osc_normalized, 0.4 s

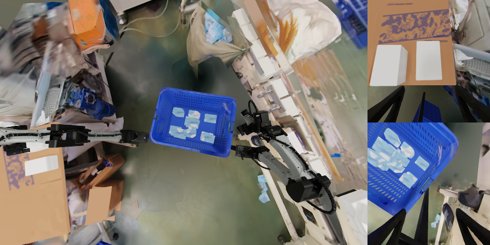R 181 -346 918, 22 16 -96, 59 -81 0, 93. L -89 879 1167, -20 56 -80, 93 37 3, 93. Camera 55 0 1753, 11 8 -99, 13 -99 -7

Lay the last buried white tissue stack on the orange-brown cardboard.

[0.000, 0.000, 0.000, 0.000, 0.000, 0.000, -1.00, -0.002, 0.000, -0.001, -0.007, -0.001, -0.007, -1.00]
